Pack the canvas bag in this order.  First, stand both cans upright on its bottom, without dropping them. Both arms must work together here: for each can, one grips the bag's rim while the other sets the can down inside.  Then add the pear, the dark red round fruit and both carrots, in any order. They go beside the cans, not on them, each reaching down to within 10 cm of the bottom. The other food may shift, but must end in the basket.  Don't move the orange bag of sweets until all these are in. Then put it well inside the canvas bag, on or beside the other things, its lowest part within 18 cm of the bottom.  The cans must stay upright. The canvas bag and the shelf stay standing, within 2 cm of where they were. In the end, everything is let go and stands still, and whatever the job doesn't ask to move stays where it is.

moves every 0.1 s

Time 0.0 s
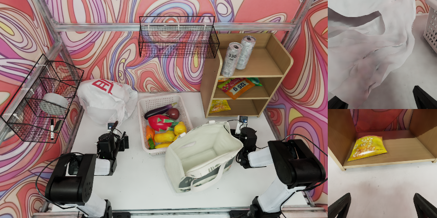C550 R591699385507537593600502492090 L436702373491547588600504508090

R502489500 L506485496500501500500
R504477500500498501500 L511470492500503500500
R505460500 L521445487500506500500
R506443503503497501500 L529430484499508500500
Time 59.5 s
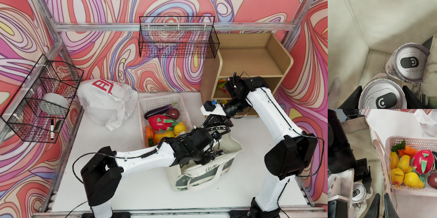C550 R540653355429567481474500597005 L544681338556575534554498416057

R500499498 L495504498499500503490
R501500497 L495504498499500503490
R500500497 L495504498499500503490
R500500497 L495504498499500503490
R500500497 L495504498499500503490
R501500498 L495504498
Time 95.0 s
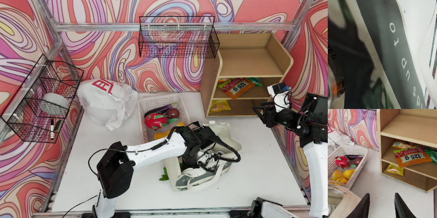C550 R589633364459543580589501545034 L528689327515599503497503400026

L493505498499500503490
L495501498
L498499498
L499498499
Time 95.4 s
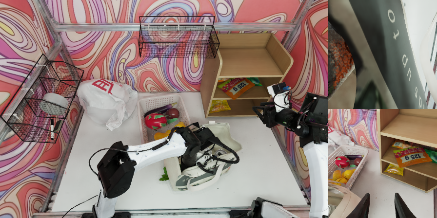C550 R589633364459543580589501545034 L526691327512599502497502400026

L500498500
L500498500
L500498500
L500498500
L501497500
L501497500
L501497500
L501497500
L501497500
L501497500
L501497500
L501497501
L501497500
L501498500
L501498500
hold
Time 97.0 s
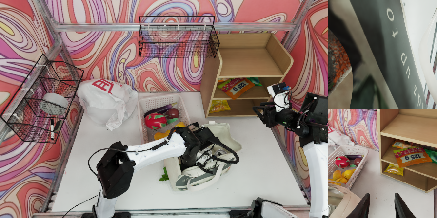C550 R589633364459543580589501545034 L526690326512599502497502400026

hold
hold
L501500501500500500514
L501500501500500500513
L501500501500500500510
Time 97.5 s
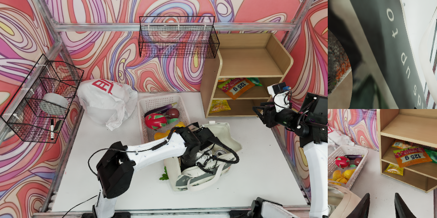C550 R589633364459543580589501545034 L526690326512599502497502400037

hold
hold
hold
hold
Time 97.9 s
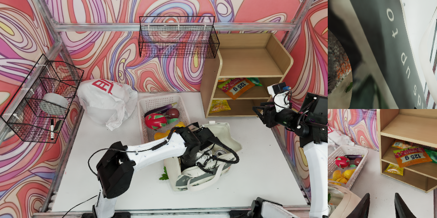C550 R589633364459543580589501545034 L526690326512599502497502400037

hold
L500491500
L500483500
L499475499500498500500
L498472497
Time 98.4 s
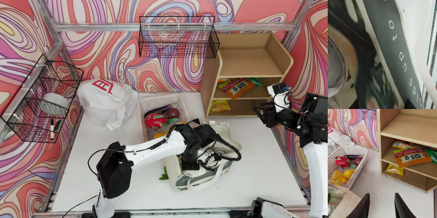C550 R589633364459543580589501545034 L527685327514599503497503400037

L497470495500494500500
L497468493500491499500
L497465492500488498500
L497461491500487497500
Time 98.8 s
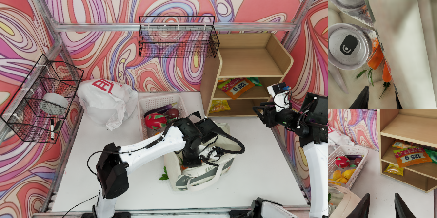C550 R589633364459543580589501545034 L528675327516599505504505400037

L497452493501484494500
L495447495501481493500
L489441501502476489500
L485438506502472487500
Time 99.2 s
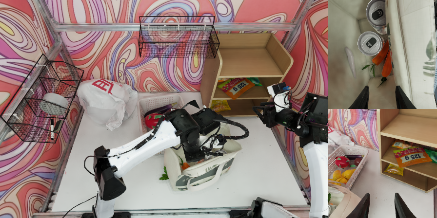C550 R589633364459543580589501545034 L528658327525596512521506402037

L476444516502469485500
L473448525502468483500
L463462543503467483500
L460470554504469483500
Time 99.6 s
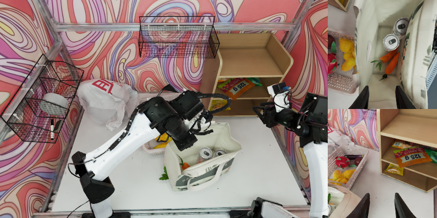C550 R589633364459543580589501545034 L517642335535590524550504413037

L461483563505474485500
L464494567505479486500
L469507570505487489500
L473513571505494491500
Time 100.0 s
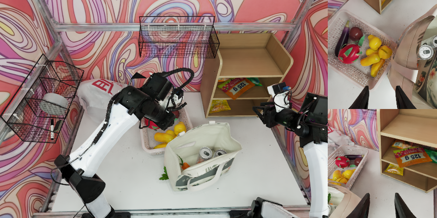C550 R589633364459543580589501545034 L500641356536586537571501430037

L476517570507503494500
L480523571507509497500
L485539567507519503500
L488548563508526507500
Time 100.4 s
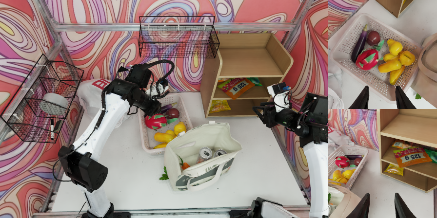C550 R589633364459543580589501545034 L489648376536584540569505428037

L494545549510533509506
L499540536512536510506
L505536523513538511506
L507536516513538512500
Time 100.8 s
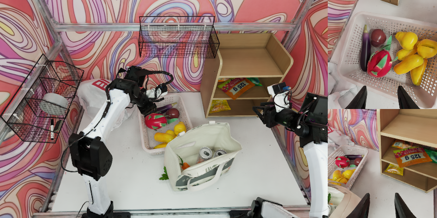C550 R589633364459543580589501545034 L485659386538585536543518411044

L507538510511537513505
L507541508510536513500
L506537506508531511500
L506532505507527509500
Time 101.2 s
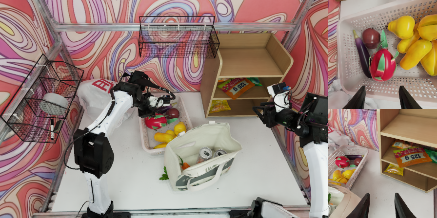C550 R589633364459543580589501545034 L486667387537588532509530405048

L506524505505518505500
L506518504503511503500
L505516504500506501500
L504514504499503500500
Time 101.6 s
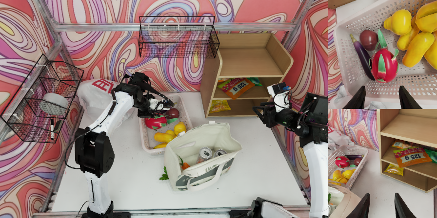C550 R589633364459543580589501545034 L486669388537588531497535406048

L503514504
L504514503
L504512502
L503509501
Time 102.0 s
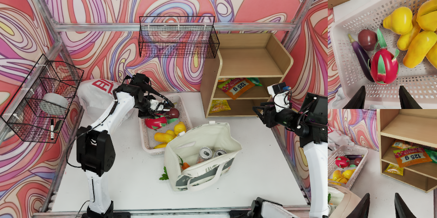C550 R589633364459543580589501545034 L486672389536588530496534406048

L502504500
hold
hold
hold
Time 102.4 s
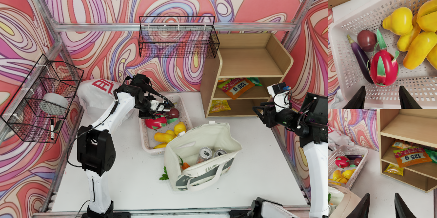C550 R589633364459543580589501545034 L487673389537588530496533406048

hold
hold
L503506502
L506513505500500499500
L508518507
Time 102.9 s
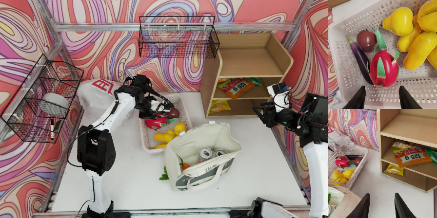C550 R589633364459543580589501545034 L487674389538588530496533406048

L509521509
L510518509
L511514508
L511512506
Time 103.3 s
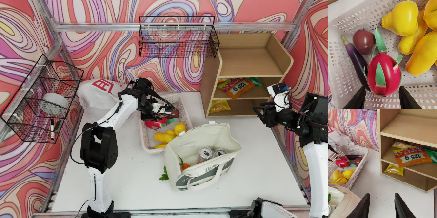C550 R589633364459543580589501545034 L489680392538588529496533406048

L511512506
L510514506
L510515506
L509515505
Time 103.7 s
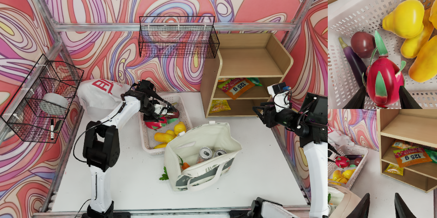C550 R589633364459543580589501545034 L491685393538588529495533406048

L509513505
L507508504
L505505503
L503502502
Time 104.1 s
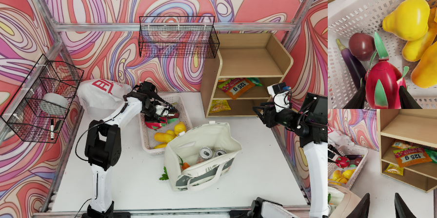C550 R589633364459543580589501545034 L493687394539587529495534406048

L503502501
L503502500500499500463
L503502500500499500463
L502502500500499500478
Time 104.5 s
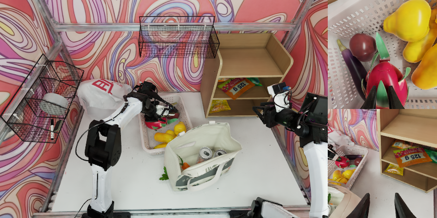C550 R589633364459543580589501545034 L493687394539587530496534406016

L501502500500499501494
L500502500500499501495
L500502500500500501495
L500501500500500500505
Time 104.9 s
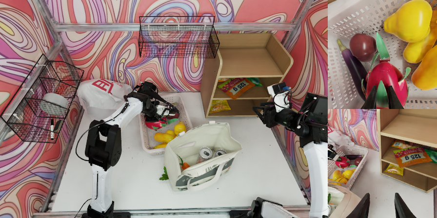C550 R589633364459543580589501545034 L493687394539587530497534406015

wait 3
L497487500499500497500
L495472501498500493500
L493454501497500488500
L493437501496501484500
L490435490496505483500
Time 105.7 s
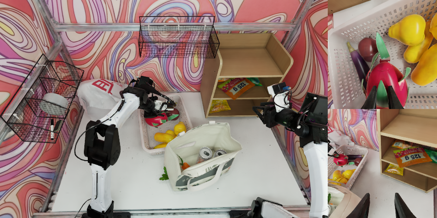C550 R589633364459543580589501545034 L492677396546584529500533405015

L491443474495511484500
L494465448492522488500
L497470431493530491500
L498469425494536492500
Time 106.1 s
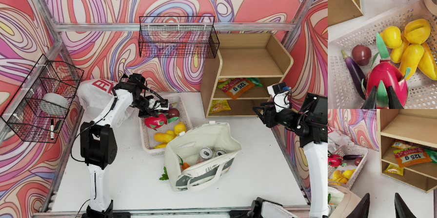C550 R589633364459543580589501545034 L490673386556582512486523404015

L498470422494538493500
L497474431494535494500
L497475440495531495500
L498480456497522495500
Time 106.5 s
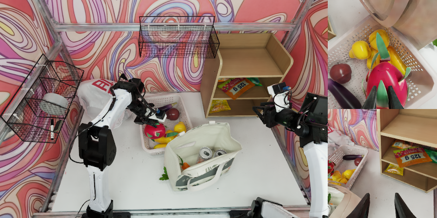C550 R589633364459543580589501545034 L490672370557581489458518411015

L498489467497515495500
L500496477498509495500
L501502481498506495500
L502501487500504495500
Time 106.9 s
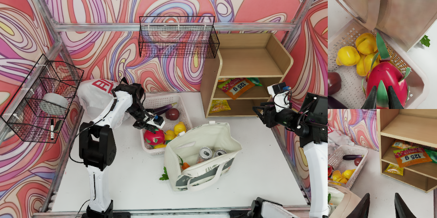C550 R589633364459543580589501545034 L489677365557580481450514414015

L502499491501503495500
L501491492502502495500
L501488492502502496500
L501487492501502496500
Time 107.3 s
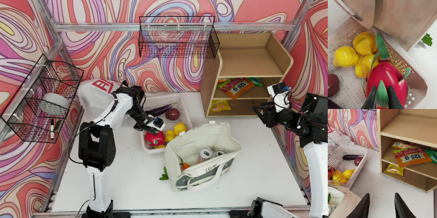C550 R589633364459543580589501545034 L489679365557580481450516415015

L501486492500501496500
L501486492500501496500
L501486491500501496500
L501486492500501496500
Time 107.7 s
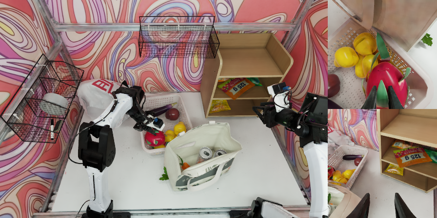C550 R589633364459543580589501545034 L490678365558580482450517415015

L501487493500501497500
L501490494
L499494496
L499497498
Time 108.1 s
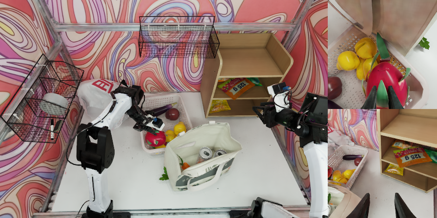C550 R589633364459543580589501545034 L490676363560578481449518416015

hold
L499499502
L499499502
L499499502
L499499502
L500499502
L500499502
L500499502
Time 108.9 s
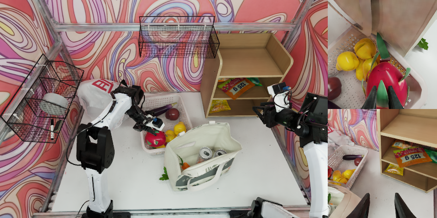C550 R589633364459543580589501545034 L490675363560578480449518416015

hold
hold
hold
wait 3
L499502500500500500535
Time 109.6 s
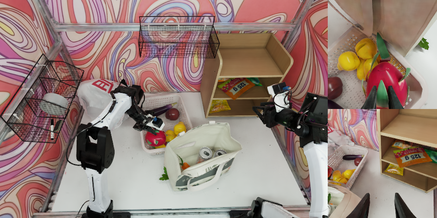C550 R589633364459543580589501545034 L490675363560578481449518416021

L499501500500500500535
L499501500500500500522
hold
hold
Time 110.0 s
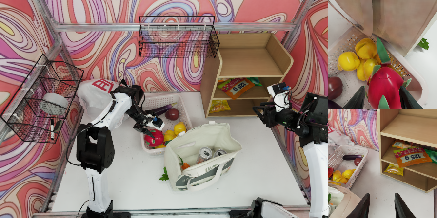C550 R589633364459543580589501545034 L490675363560578481449518416049

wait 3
L494493502
L488485504
L485479512501498500500
L484479518502497500500
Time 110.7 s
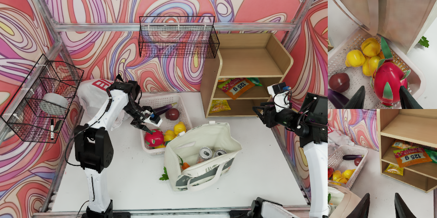C550 R589633364459543580589501545034 L487668366561578486450523416049

L494492534503494500500
L504505548504493499500
L517521561504492499500
L525530569504491500500
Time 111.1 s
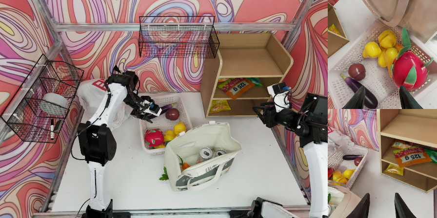C550 R589633364459543580589501545034 L488665380563578495456531416049

L530540570507490501506
L534548568509490503506
L534556561511491506526
L532560563514491507523
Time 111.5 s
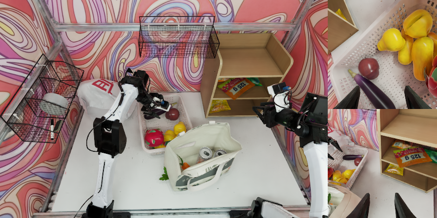C550 R589633364459543580589501545034 L497678396560580505460536416070

L524555556515492507524
L517548549515492507512
L510533535511494505507
L506524524507495503500
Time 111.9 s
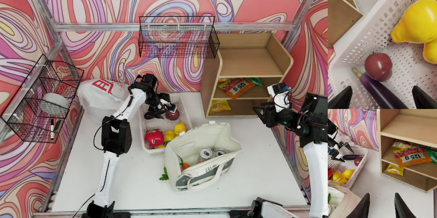C550 R589633364459543580589501545034 L502688407555582518461544419087

L504520516503496502500
L503519511501497501500
L503520508
L504520507
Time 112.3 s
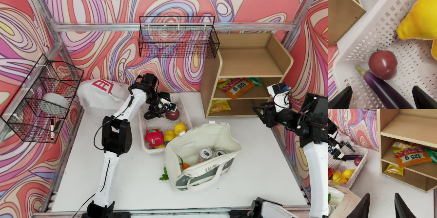C550 R589633364459543580589501545034 L502688409555581521462546420087

L503519505
L502513502
L502505500
L501498501
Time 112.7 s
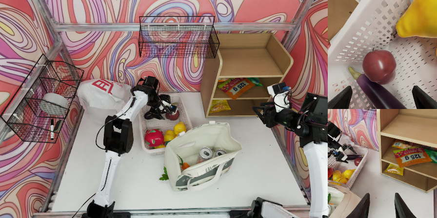C550 R589633364459543580589501545034 L502694410553582520463544418087

L501496501
L500496500
L500497500
L500496500
L500497500
L500497500
L500497500
L500497500
L500497500
L500497500
L500497500
L500497500
L500497500
L500497500
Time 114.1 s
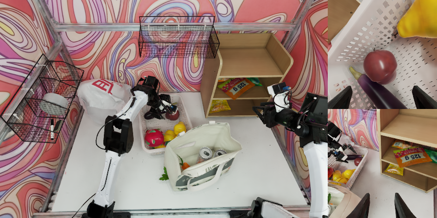C550 R589633364459543580589501545034 L502693410553582520463544418087

L500498500
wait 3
L505505502501501501500
L510512504502502501500
L513518505502503502500
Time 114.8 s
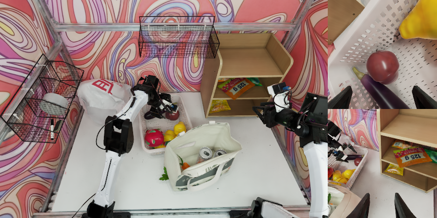C550 R589633364459543580589501545034 L504692411554581521463546419087

L515526505502503502500
L513529506501502503500
L510527507
L508524508
